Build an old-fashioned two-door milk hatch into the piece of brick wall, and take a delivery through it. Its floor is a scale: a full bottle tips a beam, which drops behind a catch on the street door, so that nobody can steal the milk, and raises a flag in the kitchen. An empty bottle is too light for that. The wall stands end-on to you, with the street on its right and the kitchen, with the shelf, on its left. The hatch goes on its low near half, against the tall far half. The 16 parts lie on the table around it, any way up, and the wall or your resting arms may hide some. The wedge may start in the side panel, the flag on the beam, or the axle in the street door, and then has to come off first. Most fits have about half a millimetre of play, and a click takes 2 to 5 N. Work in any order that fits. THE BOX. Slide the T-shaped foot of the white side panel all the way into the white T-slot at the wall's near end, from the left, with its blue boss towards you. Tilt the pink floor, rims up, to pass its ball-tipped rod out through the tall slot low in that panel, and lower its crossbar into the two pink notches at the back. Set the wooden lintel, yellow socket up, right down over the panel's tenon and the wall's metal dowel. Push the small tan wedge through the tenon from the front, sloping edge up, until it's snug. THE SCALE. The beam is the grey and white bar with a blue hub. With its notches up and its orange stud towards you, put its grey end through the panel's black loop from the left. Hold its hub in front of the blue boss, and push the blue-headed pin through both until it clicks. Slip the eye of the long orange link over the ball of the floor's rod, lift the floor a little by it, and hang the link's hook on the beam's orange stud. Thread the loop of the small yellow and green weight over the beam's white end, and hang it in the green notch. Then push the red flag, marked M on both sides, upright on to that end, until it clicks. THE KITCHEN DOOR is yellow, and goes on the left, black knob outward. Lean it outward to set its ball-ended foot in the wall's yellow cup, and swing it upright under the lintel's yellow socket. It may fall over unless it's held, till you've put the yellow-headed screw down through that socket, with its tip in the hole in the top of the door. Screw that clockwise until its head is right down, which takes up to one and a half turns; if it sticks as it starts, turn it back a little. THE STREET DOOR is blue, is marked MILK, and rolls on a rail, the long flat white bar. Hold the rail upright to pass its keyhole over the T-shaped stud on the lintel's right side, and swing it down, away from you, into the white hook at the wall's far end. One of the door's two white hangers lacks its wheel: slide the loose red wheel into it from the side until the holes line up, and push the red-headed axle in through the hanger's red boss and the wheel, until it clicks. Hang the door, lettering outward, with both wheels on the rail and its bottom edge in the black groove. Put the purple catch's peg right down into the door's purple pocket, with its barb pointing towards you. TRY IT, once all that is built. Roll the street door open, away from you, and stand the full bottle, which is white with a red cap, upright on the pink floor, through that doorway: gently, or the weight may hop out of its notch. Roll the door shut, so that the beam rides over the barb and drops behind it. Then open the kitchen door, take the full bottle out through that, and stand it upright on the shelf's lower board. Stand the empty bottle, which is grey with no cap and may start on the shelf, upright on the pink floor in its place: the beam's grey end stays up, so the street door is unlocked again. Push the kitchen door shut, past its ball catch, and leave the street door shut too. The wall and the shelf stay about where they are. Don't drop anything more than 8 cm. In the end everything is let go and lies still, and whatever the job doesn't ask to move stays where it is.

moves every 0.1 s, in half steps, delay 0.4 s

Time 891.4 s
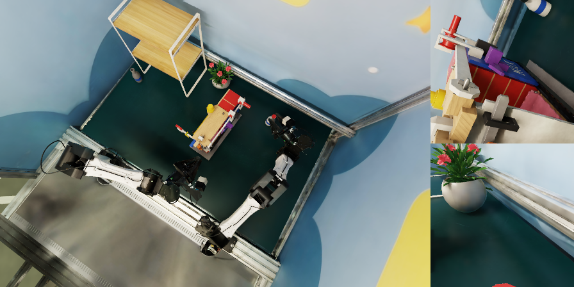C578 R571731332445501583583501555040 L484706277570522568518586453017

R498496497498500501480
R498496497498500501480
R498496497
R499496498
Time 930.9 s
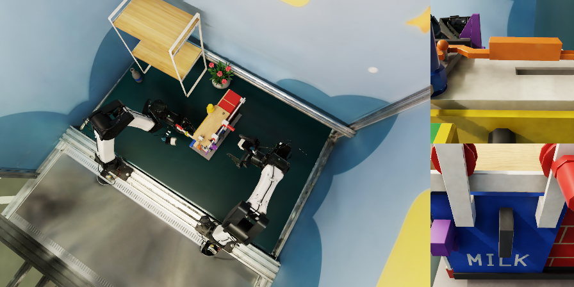C578 R521710292423533556559500581091 L477723309586501449499600499027

L497498499502500499495
L497498499500500500495
L497500499498500501495
L497502499498500501495
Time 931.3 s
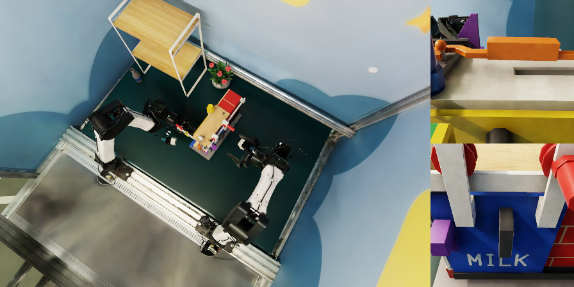C578 R521710292423533556559500581091 L477723309586501449499600500022

L497502499497500502495
L497502499497500502495
L497502499498500501508
hold
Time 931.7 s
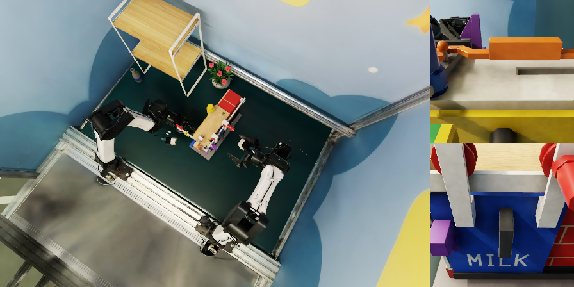C578 R521710292423533556559500581091 L478722309586500448500600501017

hold
hold
L493502507
L486500516498496501500
